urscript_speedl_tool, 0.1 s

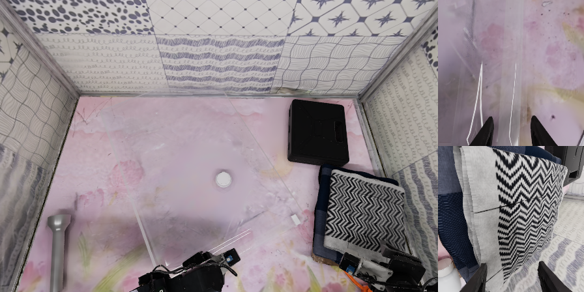R 393 634 20, 20 75 63, 21 -66 72, 56. L -3 729 -6, 47 84 27, 50 0 -87, 39. Camera 766, 0 90 44, 100 0 0

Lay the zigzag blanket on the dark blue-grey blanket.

speedl(in_tool([-0.001, 0.097, -0.126, 0.00, 0.00, 0.00]), a=5) # right
rq_move(101) # right
speedl(in_tool([0.061, 0.001, -0.175, 0.00, 0.04, 0.00]), a=5) # left
rq_move(145) # left
